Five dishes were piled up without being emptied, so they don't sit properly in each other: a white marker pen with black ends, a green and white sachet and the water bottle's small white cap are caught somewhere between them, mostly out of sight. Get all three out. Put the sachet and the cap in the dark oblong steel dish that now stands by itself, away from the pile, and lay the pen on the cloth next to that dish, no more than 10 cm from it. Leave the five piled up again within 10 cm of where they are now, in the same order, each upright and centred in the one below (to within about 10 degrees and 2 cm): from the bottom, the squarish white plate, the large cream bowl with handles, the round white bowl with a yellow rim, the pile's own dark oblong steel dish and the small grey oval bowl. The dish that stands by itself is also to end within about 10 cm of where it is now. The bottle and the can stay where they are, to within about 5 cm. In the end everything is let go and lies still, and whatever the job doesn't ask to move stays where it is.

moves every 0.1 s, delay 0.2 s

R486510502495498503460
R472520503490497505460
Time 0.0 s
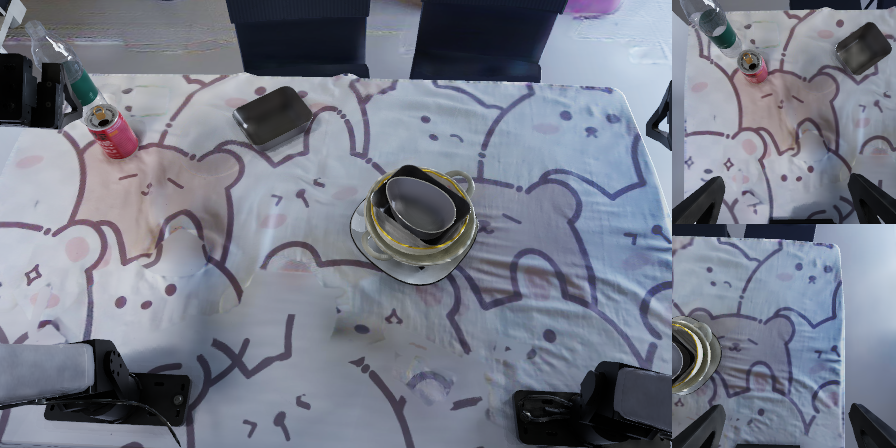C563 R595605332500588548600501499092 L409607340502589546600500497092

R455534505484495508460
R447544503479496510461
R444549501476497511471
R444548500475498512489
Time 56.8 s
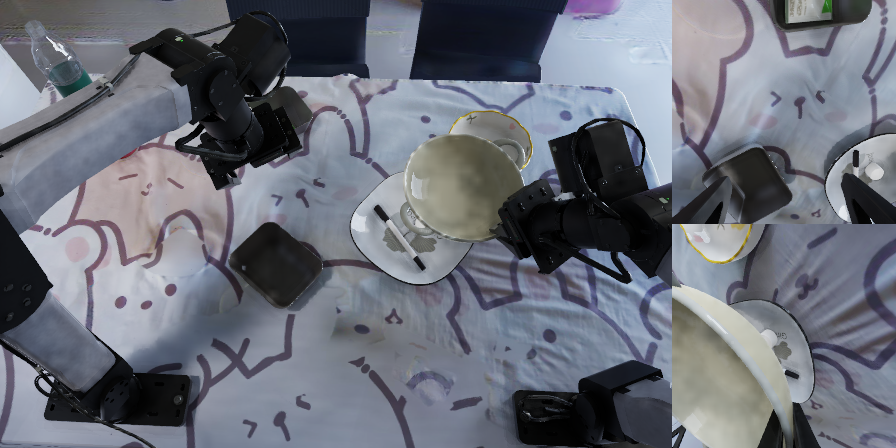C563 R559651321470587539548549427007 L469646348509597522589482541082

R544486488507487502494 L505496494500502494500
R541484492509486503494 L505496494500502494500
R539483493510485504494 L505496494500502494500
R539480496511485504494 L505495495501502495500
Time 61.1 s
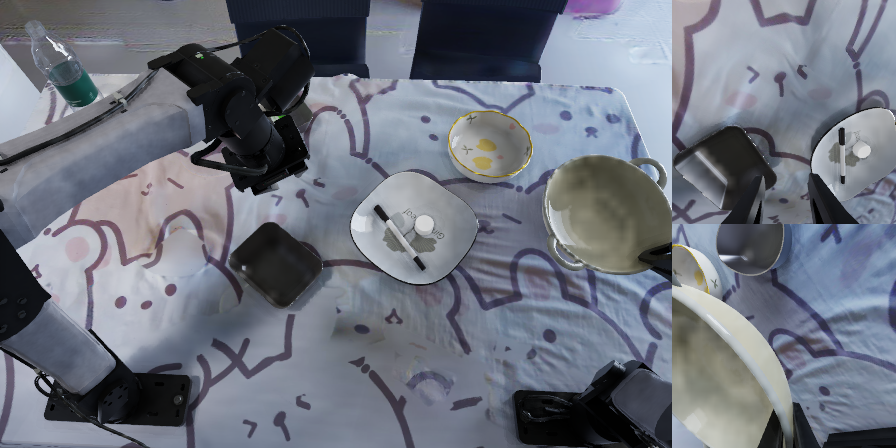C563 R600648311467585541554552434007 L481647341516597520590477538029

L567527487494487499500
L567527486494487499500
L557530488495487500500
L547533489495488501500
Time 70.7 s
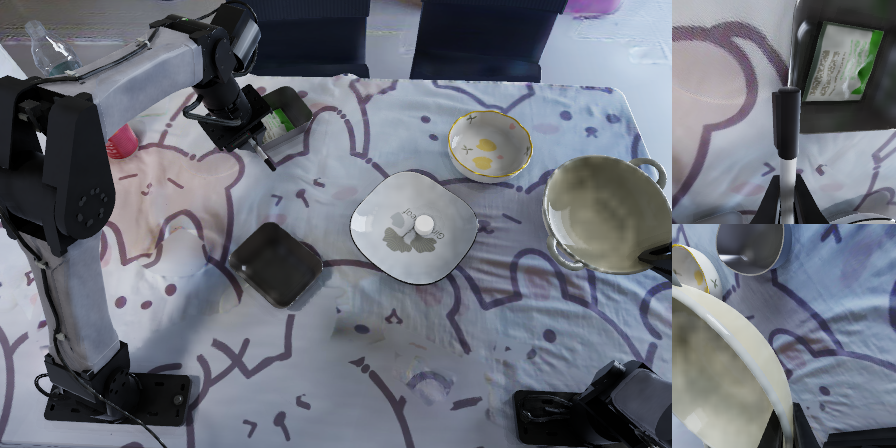C563 R600648311467585541554552434007 L455665375514598512578482560009

L480523513499507495491
L496529506500507495491
L505533503500506494491
L507528503501505495491
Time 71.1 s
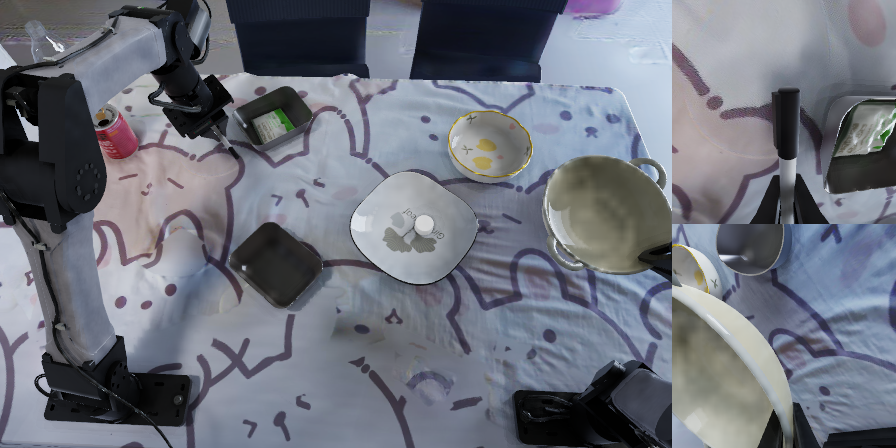C563 R600648311467585541554552434007 L443670380513599509579484559009

L507521505502504495491
L507514506503503494491
L506512506502503494491
L506508504502502496491
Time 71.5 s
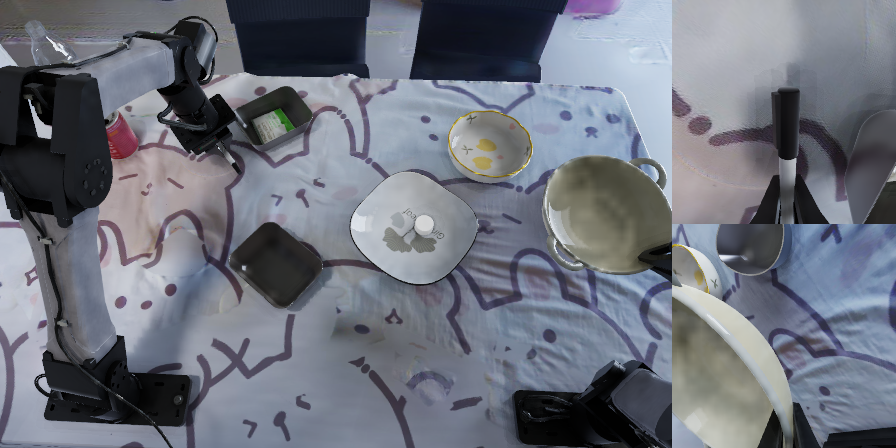C563 R600648311467585541554552434007 L443680379514599507580484557009

L506505503501502498491
L505502502
L505500502
L505500501500502497491
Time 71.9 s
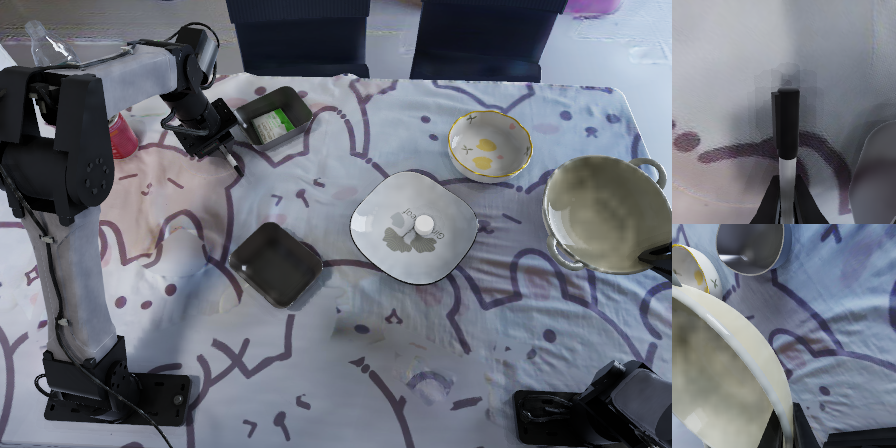C563 R600648311467585541554552434007 L443682380514599509580483557009

L505500501500502497491
L505500501500502498491
L505500501500502498491
L505500501500502497491
L505500501500502497491
L505500501500502498491
L505500501500502498491
L505500501500502497491
L505500501500502497491
L505500501500502498491
L505500501500502498491
L504500501500502498491
L504500501500502497491
L504500501500502497491
L504500501
L504500501
L504500501
L504500501
L503500501
L503500501
L503500501
L503500501
L507500500
L510500499500503498491
L513499498500504498491
L516500498500504498491
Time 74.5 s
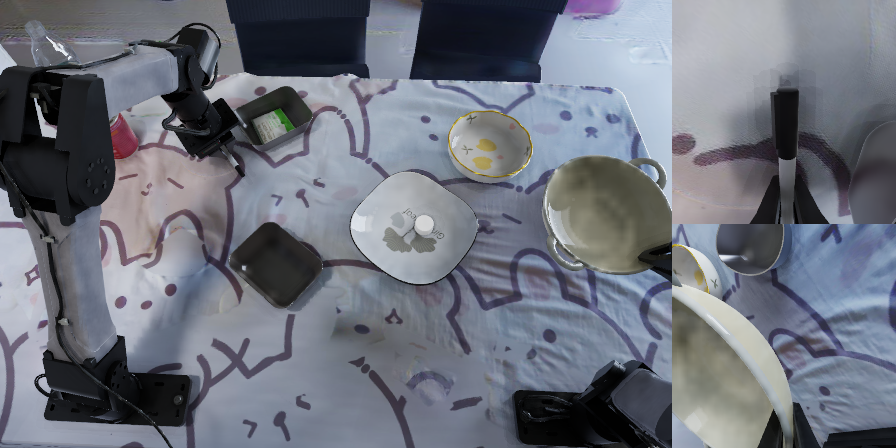C563 R600648311467585541554552434007 L444682380514599509581483556009

L513500498500503498491
L508500500500502498491
L505499501500501498514
L503499501500501498513
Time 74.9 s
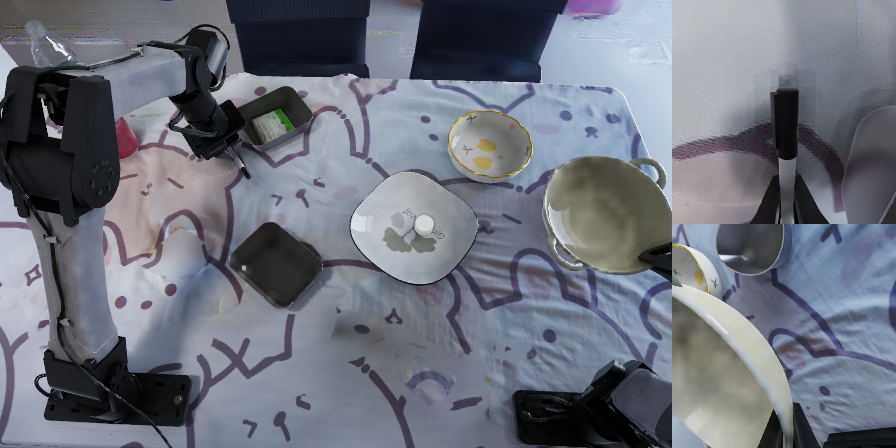C563 R600648311467585541554552434007 L447683379515599509583483554009

L503498501500501498511
L503498501
L503484501
L503471501
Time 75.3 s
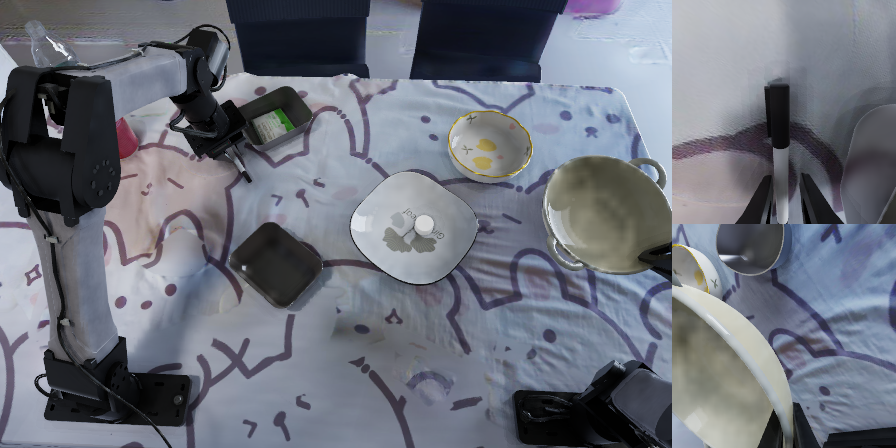C563 R600648311467585541554552434007 L447683379515599509583483554021

L504454502
L504440501
L521442488503509499528
L539447473505516501528
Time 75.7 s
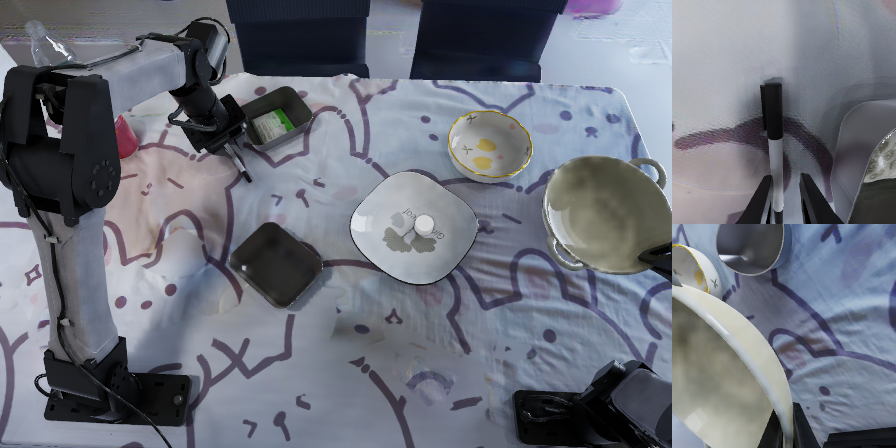C563 R600648311467585541554552434007 L447677381515599509583483554021

L556458460508524502514
L565469455510528503500
L561479457510528504500
L557483466513527504500
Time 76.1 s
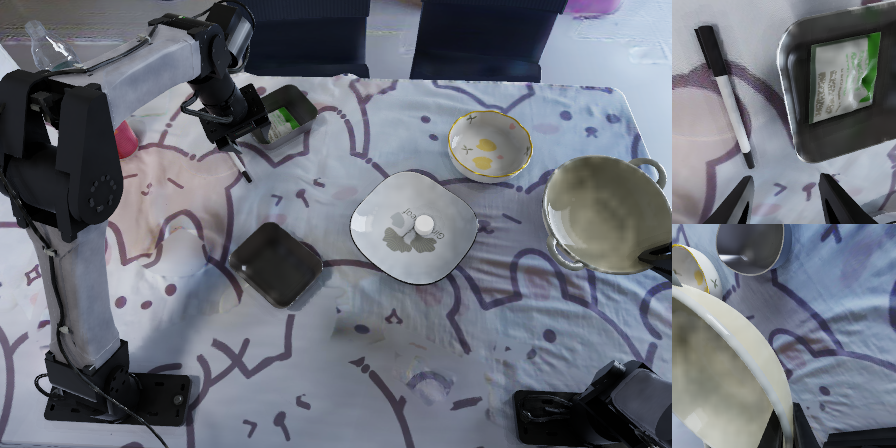C563 R600648311467585541554552434007 L464668370516598508592482534049

L557482472515526504500
L558479472516526503500
L560476473517526502500
L560476473517527501500
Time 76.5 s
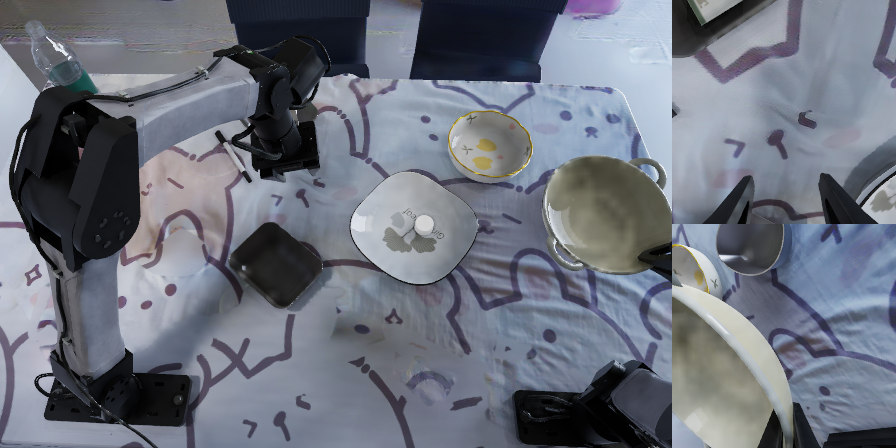C563 R600648311467585541554552434007 L485669356513599510599487504049

L560476474516526501500
L562476475516526501500
L565477478516526501500
L565485476515527502500
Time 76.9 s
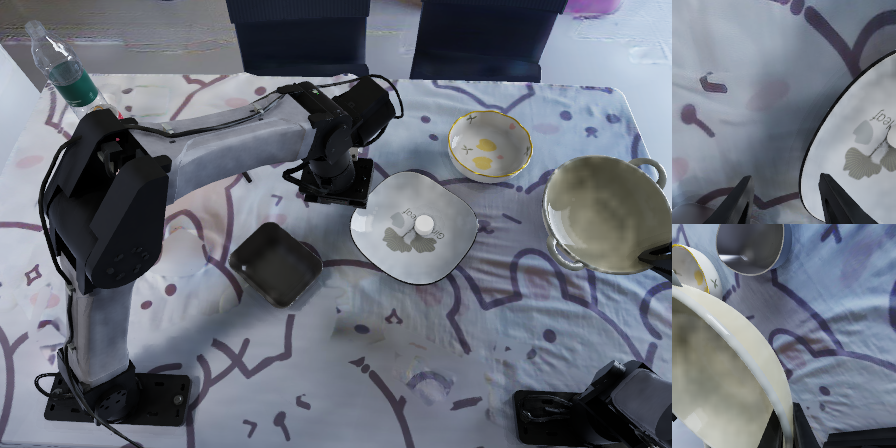C563 R600648311467585541554552434007 L505666343514598517596491472049

L554496479512523504500
L545501483511520505500
L527505497508512504500
L514508507506506502500
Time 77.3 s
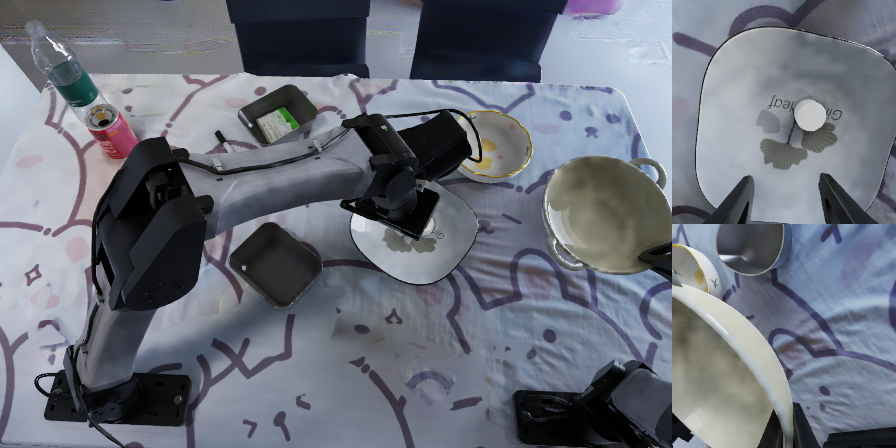C563 R600648311467585541554552434007 L523666334519596522586495449049

L504507511504502501500
L504504513504501500500
L504499513504500498500
L504497512504500498500
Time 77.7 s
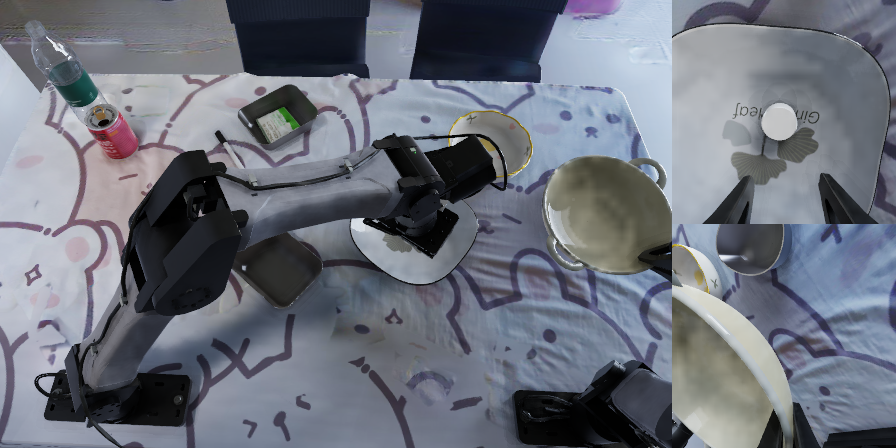C563 R600648311467585541554552434007 L528671331517596523581500441049

L503495512504499498500
L502495511503499499500
L501496511503499499500
L501496510503499499500
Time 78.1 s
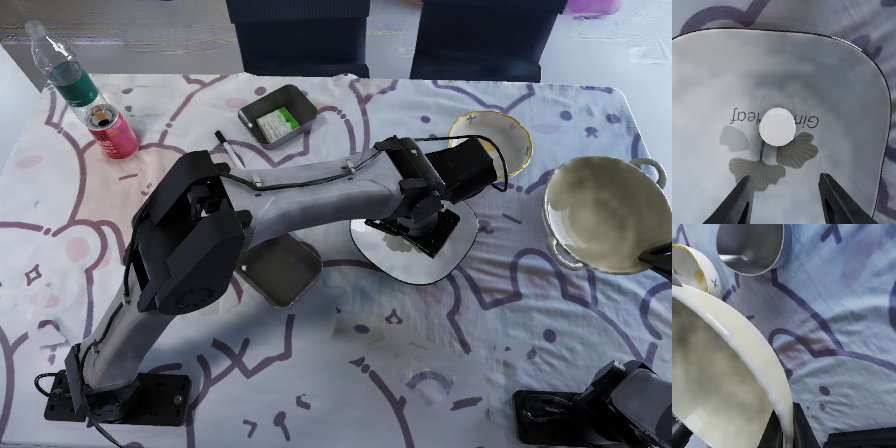C563 R600648311467585541554552434007 L529671332518596524581500441049

L502495510503499499500
L501495510503499499500
L501495511503499499500
L501495511503499499500
L502495510503499499500
L502495510503499499500
L501495511503499499500
L502494510503499499500
L502494510503499498500
L502494511503499498500
L502494511503499498500
L501494510503499499500
L501494510503499499500
L501494510503499499500
L501494510503499499500
L501494510503499499500
L502494509503499498500
L503494508502499498500
L504495505
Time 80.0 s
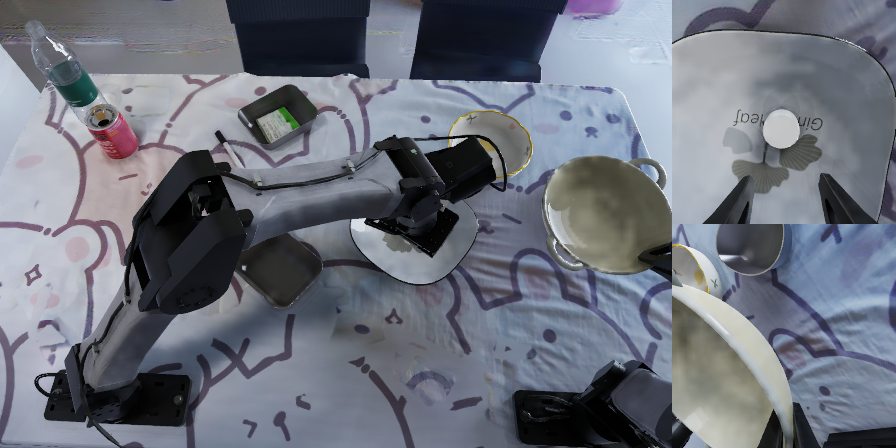C563 R600648311467585541554552434007 L528671333517595525581501441049

L504495503
L504496502
L504496502
L505499504
L506502506
L507505508502499498500
L507508508
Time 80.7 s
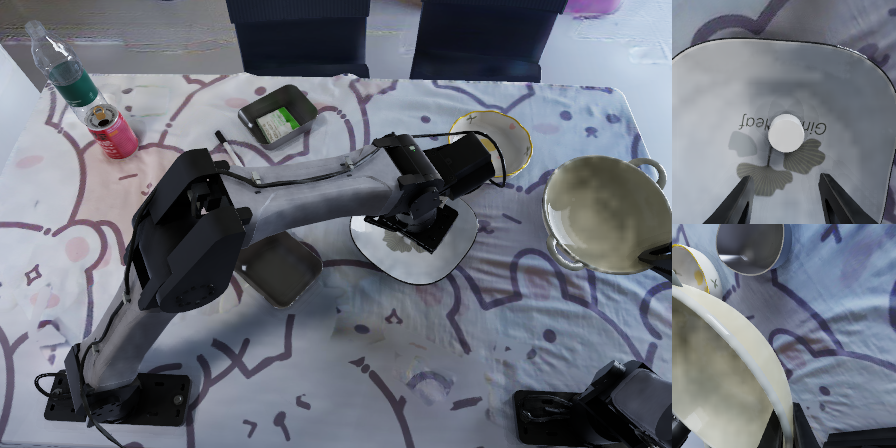C563 R600648311467585541554552434007 L529671334517595526581501441049

L507508508
L508507508501499497500
L506503507501499497500
L505500505501500497500
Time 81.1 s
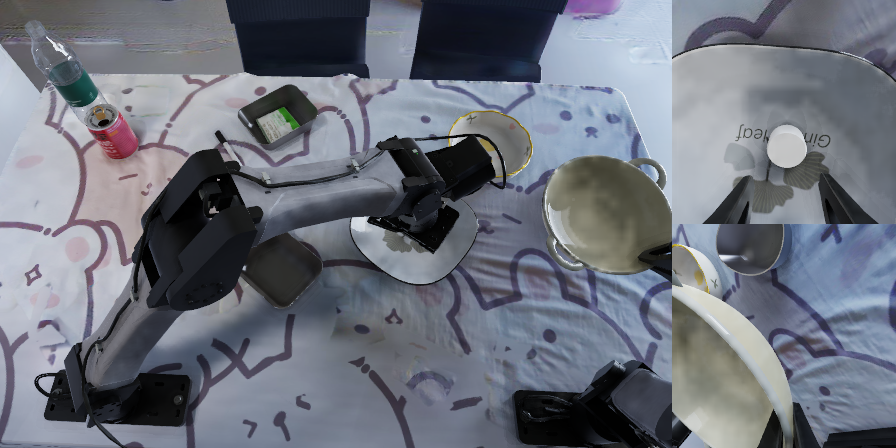C563 R600648311467585541554552434007 L530675336517595526581501442049

L504498503
L504499501
L503499500
L502499500
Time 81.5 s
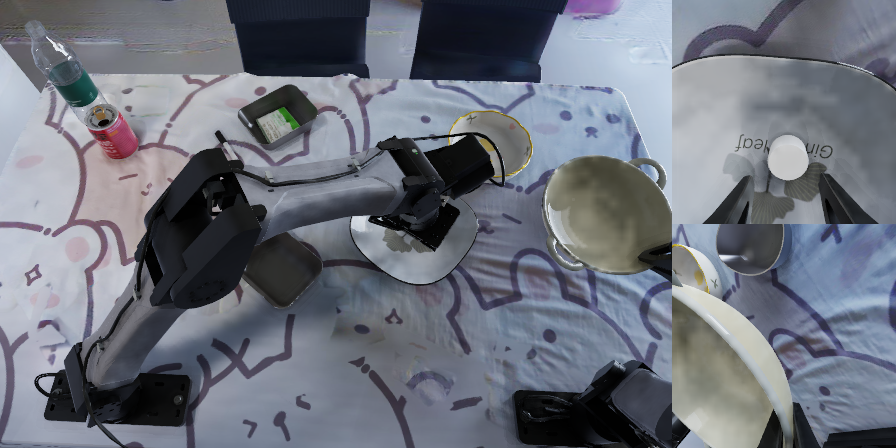C563 R600648311467585541554552434007 L530675337518594527582501442049

L502499500
L502499500
L502499500
L502499500
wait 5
